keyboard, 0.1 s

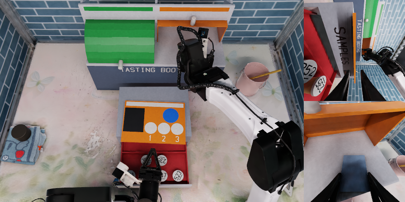R 155 665 513, 21 54 81, 97 -2 -24, 59. L -3 740 189, 10 0 99, 0 -100 0, 25. Camera 867, -1 89 45, 100 1 0

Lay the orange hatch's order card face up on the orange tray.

R> x3
